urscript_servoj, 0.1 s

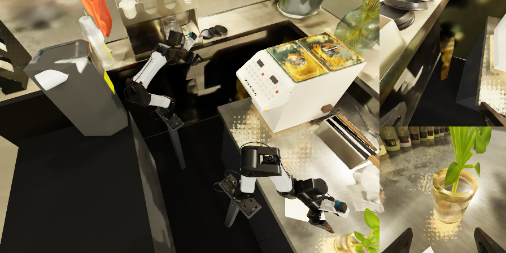R joints -46 84 22 37 30 9, 189 -632 107, 18 -91 -36, -97 -22 6, 80. L joints 19 50 63 -49 16 10, 270 355 298, 82 -1 -58, 1 -100 3, 95. Camera -306 -462 1058, 28 49 -82, 80 -60 -8
servoj([-0.8104, 1.4734, 0.3919, 0.6506, 0.5168, 0.1507]) # right
rq_move(41) # right
servoj([0.3333, 0.8804, 1.1010, -0.8590, 0.2775, 0.1658]) # left
rq_move(0) # left

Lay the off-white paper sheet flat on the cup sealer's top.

servoj([-0.7843, 1.3816, 0.4590, 0.2192, 0.4019, 0.1924]) # right
rq_move(59) # right
